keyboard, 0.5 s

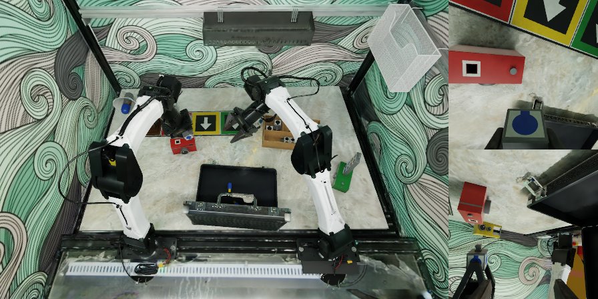R 8 729 506, -70 64 -30, 48 11 -87, 51. L -153 734 519, 23 96 15, 91 -27 30, 33. Camera 888, -1 85 52, 100 2 0

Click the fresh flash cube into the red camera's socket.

L> a23 f16 w40 k1 e5 j6 x17
